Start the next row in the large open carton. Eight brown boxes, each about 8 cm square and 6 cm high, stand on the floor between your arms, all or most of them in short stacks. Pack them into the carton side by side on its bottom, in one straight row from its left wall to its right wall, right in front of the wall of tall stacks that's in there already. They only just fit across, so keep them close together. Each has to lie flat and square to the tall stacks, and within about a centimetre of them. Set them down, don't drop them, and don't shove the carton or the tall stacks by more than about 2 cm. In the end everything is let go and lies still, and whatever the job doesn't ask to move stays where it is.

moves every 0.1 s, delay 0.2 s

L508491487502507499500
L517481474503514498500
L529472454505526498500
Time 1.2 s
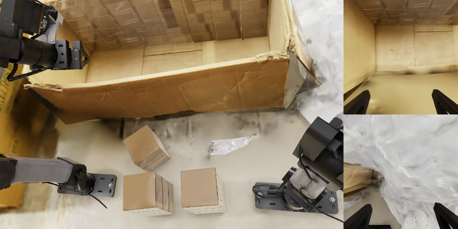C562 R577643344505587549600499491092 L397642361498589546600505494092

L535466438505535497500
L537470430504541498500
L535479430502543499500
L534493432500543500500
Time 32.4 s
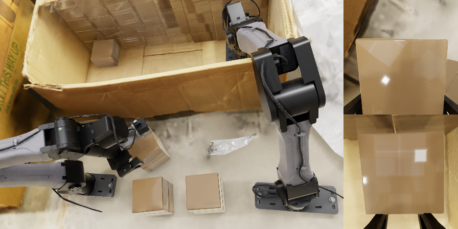C562 R508710388504592538600499492043 L426694310525595519551504414092

R504505517503499498500 L503500501
R504506516503500498500 L502500501
R505506514503500498500
R505507513503500498500
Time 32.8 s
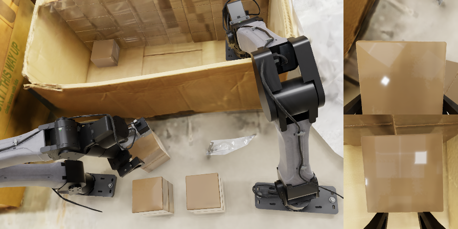C562 R508710390503592540600500492043 L426694310526595519551503414092

R505505511
R504502508
R502498506
R501498504
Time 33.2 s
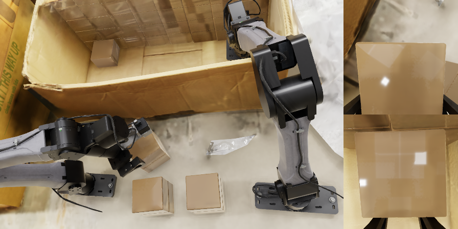C562 R509712392504591541600499492043 L427694310526595519551503414092

hold
hold
hold
R497483489497500500500 L500500500500500500473
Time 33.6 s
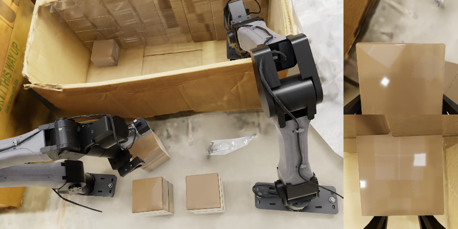C562 R509711393504591542600499492043 L427694310527594519551503414092

R492465477495500500500 L500500500500500500473
R490441462494500500500 L500500500500500500485
R490420449494500501500 L500500500500500500487
R489406441496501501540 L500500500500500500487
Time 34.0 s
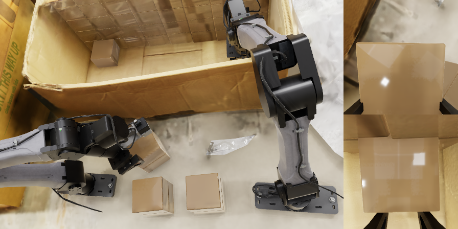C562 R509708392505591540600497492043 L427694310527594519551503414078

R492405438496501501540 L500500500500500500487
R495413436497502500530 L500479500
R498420434498503499510 L500458500
R498422435502502498505 L500428500
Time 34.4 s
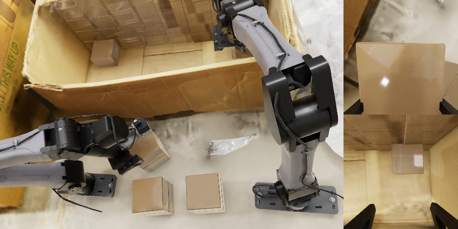C562 R504679383503589545600500494084 L427694310527594519551503414078

R499420437506502498500 L499411499500499500490
R497427429507494498500 L493409497501497500490
R496436420506488497500 L486416495501496500490
R494461406499476495500 L480420498502492499490
